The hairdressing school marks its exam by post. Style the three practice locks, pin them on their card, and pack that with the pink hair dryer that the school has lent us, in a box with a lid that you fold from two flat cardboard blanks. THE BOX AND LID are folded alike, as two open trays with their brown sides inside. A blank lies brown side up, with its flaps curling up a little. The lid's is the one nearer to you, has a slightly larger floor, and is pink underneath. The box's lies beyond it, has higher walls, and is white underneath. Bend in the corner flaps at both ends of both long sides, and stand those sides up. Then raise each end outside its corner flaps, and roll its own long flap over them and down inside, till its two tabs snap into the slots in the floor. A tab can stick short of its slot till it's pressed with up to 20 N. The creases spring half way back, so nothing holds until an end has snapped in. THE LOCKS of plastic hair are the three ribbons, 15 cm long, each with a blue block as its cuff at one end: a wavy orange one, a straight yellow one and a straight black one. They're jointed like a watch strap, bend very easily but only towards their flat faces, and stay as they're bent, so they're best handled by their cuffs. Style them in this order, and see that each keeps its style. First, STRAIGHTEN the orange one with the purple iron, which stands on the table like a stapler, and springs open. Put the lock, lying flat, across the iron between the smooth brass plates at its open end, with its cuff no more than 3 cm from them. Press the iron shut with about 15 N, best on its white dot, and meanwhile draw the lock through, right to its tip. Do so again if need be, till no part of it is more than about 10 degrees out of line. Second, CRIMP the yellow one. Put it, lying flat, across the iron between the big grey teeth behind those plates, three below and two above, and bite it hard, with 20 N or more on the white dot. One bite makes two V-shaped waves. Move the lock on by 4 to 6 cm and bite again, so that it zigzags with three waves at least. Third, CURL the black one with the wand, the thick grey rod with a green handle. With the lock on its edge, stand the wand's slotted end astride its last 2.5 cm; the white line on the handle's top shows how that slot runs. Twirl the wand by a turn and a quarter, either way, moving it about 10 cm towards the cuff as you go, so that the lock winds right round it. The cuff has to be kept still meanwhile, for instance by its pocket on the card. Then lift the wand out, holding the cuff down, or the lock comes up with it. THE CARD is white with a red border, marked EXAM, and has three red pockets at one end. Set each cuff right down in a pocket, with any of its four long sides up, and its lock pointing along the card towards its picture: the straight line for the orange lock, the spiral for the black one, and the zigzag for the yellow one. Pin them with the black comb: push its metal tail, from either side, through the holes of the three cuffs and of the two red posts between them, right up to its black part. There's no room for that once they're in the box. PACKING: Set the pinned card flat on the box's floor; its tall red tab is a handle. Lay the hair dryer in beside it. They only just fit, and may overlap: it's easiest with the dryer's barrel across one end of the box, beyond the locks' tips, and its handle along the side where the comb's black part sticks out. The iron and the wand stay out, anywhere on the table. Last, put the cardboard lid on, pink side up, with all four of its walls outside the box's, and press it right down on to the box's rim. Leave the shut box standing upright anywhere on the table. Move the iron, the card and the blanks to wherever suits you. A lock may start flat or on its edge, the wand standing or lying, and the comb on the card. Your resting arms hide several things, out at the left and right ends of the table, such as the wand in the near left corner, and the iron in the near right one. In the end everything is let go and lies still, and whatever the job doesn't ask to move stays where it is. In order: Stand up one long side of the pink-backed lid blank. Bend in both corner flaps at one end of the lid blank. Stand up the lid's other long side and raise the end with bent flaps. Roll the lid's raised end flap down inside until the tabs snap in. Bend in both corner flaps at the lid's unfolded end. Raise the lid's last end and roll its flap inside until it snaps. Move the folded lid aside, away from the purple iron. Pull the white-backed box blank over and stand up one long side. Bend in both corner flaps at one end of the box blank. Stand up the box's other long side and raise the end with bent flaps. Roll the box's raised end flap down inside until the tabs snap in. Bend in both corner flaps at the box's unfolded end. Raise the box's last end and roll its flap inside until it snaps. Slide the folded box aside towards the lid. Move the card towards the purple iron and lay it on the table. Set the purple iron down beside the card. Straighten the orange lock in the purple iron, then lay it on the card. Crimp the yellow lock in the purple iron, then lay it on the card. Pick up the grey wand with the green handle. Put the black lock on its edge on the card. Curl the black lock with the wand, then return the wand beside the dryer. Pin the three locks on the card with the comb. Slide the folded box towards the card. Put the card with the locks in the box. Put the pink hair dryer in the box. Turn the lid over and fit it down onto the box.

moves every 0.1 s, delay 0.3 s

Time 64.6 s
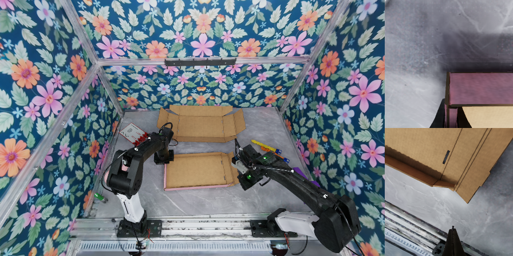C552 R556704320484599498586515549000 L458720356499600500600501507011

L502501502500497499490
L501501502500497499490
L501501503500497499490
L501501503500497500490
L501501503
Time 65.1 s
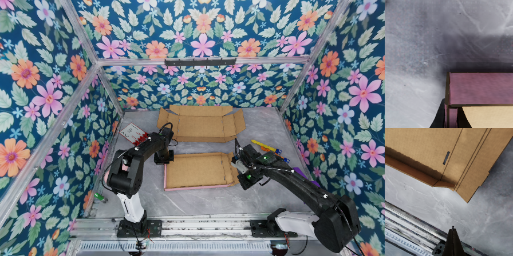C552 R556704320484599499586515549000 L458720356499600500600501508011

L501501503500497500490
L502501502
L502501502
L502501502
R489510500 L502503502
R479521500500502501500 L502505502
R469531499 L501507502
R478529499498503500500 L501506501
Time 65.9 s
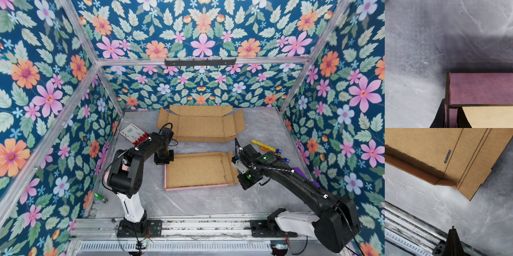C552 R554704320484599499586514549000 L458720356499600500600501509011

R487530502499504499500 L501508500500500499490
R493529505500504500500 L500511499
R497534506 L500513499
R499536506 L499514499
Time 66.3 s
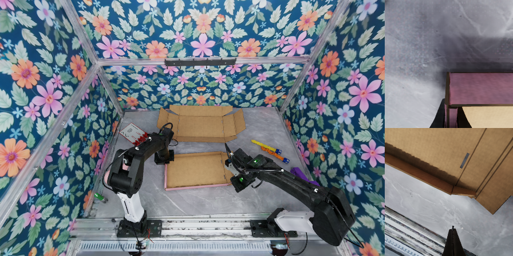C552 R547710320483599498586515549000 L458721357500600501600500509011

R499527511 L499514499499501500490
R499518515 L499514499
R499512519 L499513499
R498508521 L499512498
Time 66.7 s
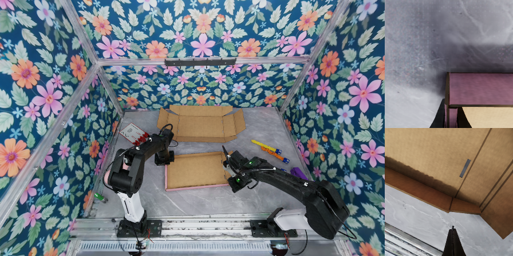C552 R547718322484599498587515546000 L459723356501600500600499509011

R494505523 L499512498
R492504522501497501500 L499512498
R493497519501497501500 L499512498
R495490516501497501500 L499512498
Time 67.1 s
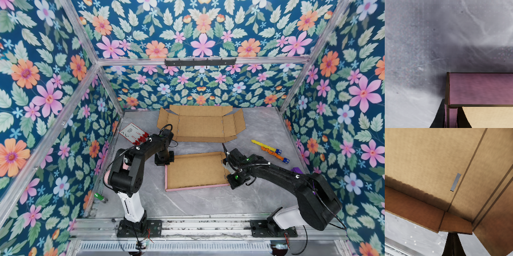C552 R547720327484599498588515545000 L459723356501600500600499509011

R499481514501498500500 L499512498
R503476512499499500500 L499512498
R504484520497502499500 L499512498
R504494528495505498500 L499512498
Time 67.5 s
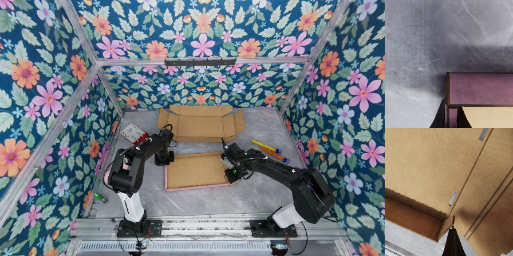C552 R544714335482598502588515545000 L459723356501600500600499509011

R502504535494507498500 L499512498
R501509537493508498500 L499512498
R500508538494508499500 L499512498
R499507539495509499500 L499512498
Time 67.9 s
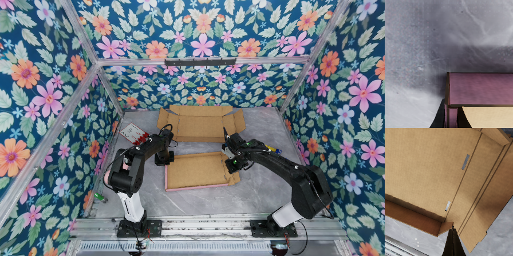C552 R544709345483598503590515540000 L459723356501600500600499509011

R499508525495507500500 L499512498
R500509524494508500500 L499512498
R500509527494509499500 L499512498
R498508537494510500500 L499512498
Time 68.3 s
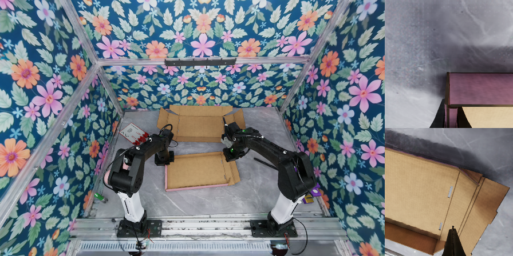C552 R544709359483598503594515532000 L459723356501600500600499509011

R499510527495508500500 L499512498
R500514524494508500500 L499512498
R501518524492509499500 L499512498
R500517521493507500500 L499512498
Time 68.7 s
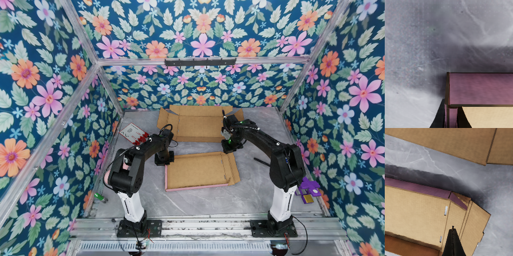C552 R543709371483598504596516523000 L459723356501600500600499509011

R501526510494505500500 L499512498
R503532495494503499500 L499512498
R501534489495501500500 L499512498
R501537486495501500500 L499512498
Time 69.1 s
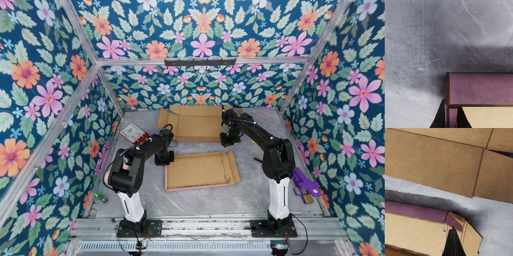C552 R543711379483599503597516516000 L459723356501600500600499509011

R500529483496500500500 L499512498
R499519482 L499512498
R498510481 L499512498
R497503479 L499512498
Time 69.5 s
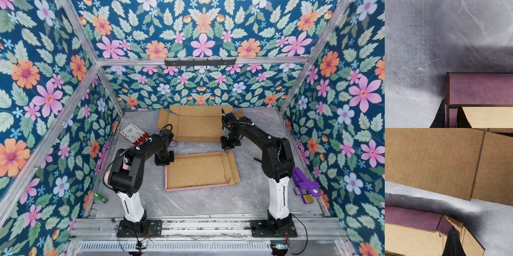C552 R544719375485599499598515514000 L459723356501600500600499509011

R493498479 L499512498
R492498478 L499512498
R494490482 L499512498
R497481486 L499512498
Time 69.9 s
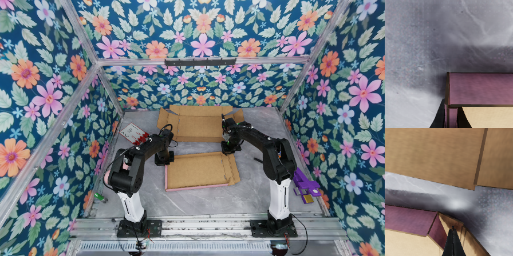C552 R545721369485599498598515513000 L459723356501600500600499509011

R506471486 L499512498
R514465482 L499512498
R513472484 L499512498
R520481481499501506514 L499512498
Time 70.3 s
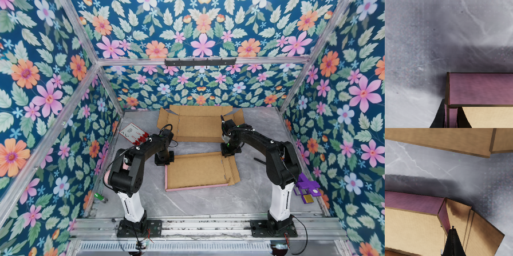C552 R544716366485599499598515514000 L459723356501600500600499509011

R526492477499501511506 L499512498
R528501475499502517505 L499512498
R523503480502502522500 L499512498
R514505487505502526506 L499512498
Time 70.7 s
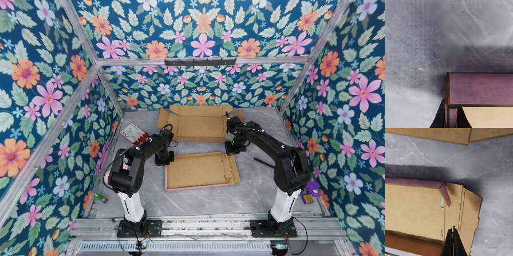C552 R552708360480598501598520509006 L459723356501600500600499509011

R510506490506501528505 L499512498
R509506491507501529506 L499512498
R508504492508500529500 L499512498
R505504492509500527500 L498512498
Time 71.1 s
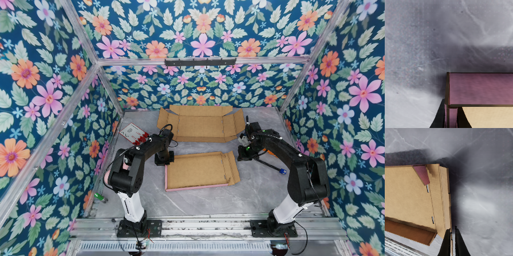C552 R561709354461592505592539501010 L459723356501600500600499509011

R502504493509499525500 L499512498
R497510494509498522500 L499512498
R494514495508498519500 L499512498
R492513496507497515500 L499512498
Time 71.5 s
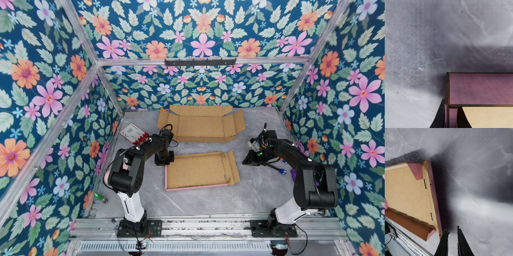C552 R566712351444582511583556497012 L459723356501600500600499509011

R490514498505497511500 L499512498
R489515499504497508500 L499512498
R489516498502497507500 L499512498
R490516496501497506500 L499512498
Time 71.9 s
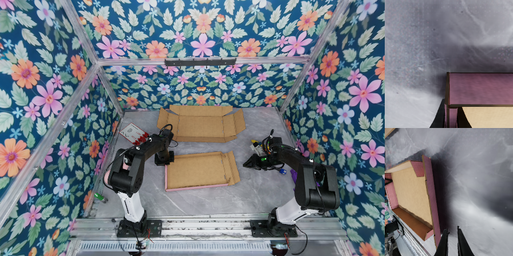C552 R566715351435574516575566500012 L459723356501600500600499509011

R490514496500498505500 L499512498
R489514494500498505500 L499512498
R489514494499498505500 L499512498
R490514493498498505500 L499512498
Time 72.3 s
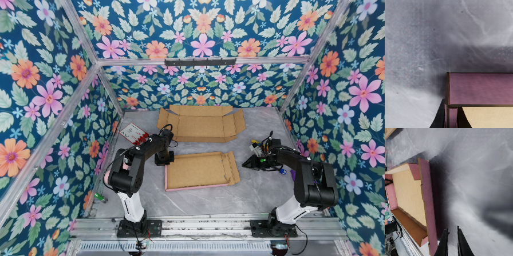C552 R566718352434573518574567502012 L459723356501600500600499509011

R491511493498498505500 L499512498
R492509492498498505500 L499512498
R493507492498499505500 L499512498
R493507492497499505500 L499512498
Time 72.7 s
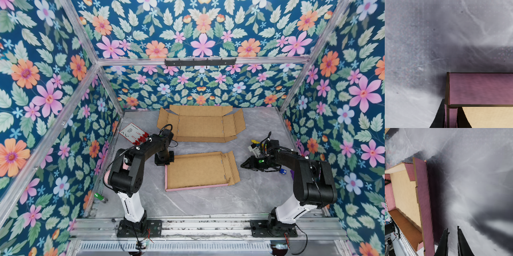C552 R565721352434573518574567503012 L459723356501600500600499509011

R493507491497499505500 L499512498
R493507491497498505500 L499512498
R493507491497498505500 L499512498
R493507491497498505500 L499512498
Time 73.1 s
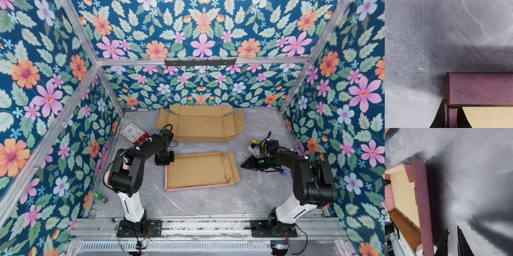C552 R565721352434573518574567503012 L459723356501600500600499509011

R493506491497498505500 L499512498
R493506491498498505500 L499512498
R493506491498498505500 L499512498
R493506491498498505500 L499512498
R493506491498498505500 L499512498
R491507489497498506500 L499512498
R491508488496498506500 L499512498
R492506491497498505500 L499512498
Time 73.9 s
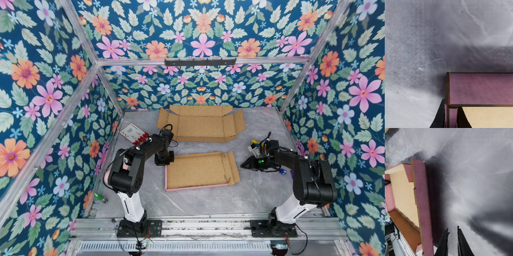C552 R564721352433572518574568503012 L459723356501600500600499509011

R495502497500498503500 L499512498
R499499501501499500500 L499512498
R500498502 L499512498
R500498502 L499512498
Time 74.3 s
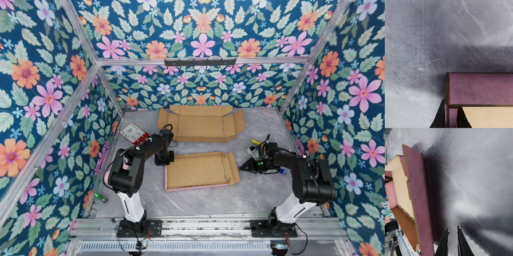C552 R563723349430570515571571502012 L459723356501600500600499509011

R500498502 L499512498
R500498502 L499512498
R500498502 L499512498
R500498502 L499512498
R500498502 L499512498
R500498502 L499512498
L499512498
L499512498
L499512498
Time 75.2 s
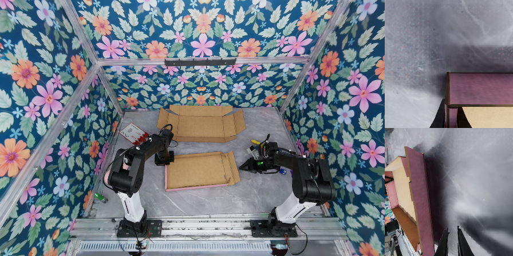C552 R563722350430570516571571502012 L459723356501600500600499509011

L499512498
L499512498
L499512498
L499512498
L499512498
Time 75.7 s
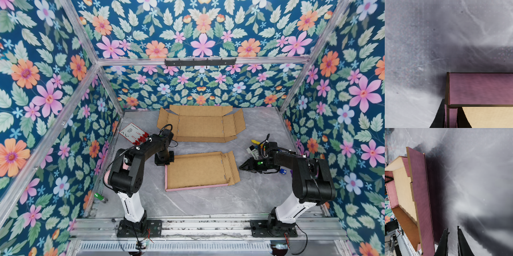C552 R563722350430570516571570503012 L459723356501600500600499509011

R497500502501500500505 L499512498
R493500503501500500505 L499512498
R490499504 L499512498
R490499506500500500500 L499512498
R491498506 L499512498
R492497507 L499512498
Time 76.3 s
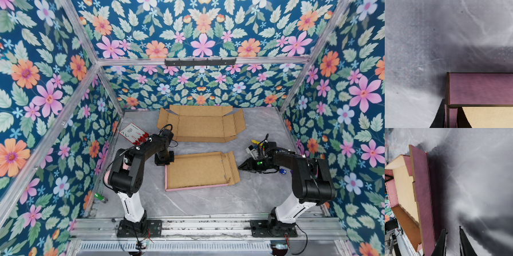C552 R560722350430570514571571505017 L459723356501600500600499509011

R493496506499502499505 L499512498
R493495505499502499505 L499512498
R494492505500503499506 L499512498
R495490503500503499500 L499512498
